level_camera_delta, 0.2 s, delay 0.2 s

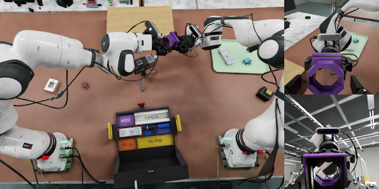R 142 754 550, -77 -50 -39, -45 0 89, 69. L 120 734 538, 76 52 39, 46 -1 -89, 90. Camera 1048, 0 94 33, 100 0 0

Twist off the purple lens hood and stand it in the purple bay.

R500500500500500500459 L504506502501501500441
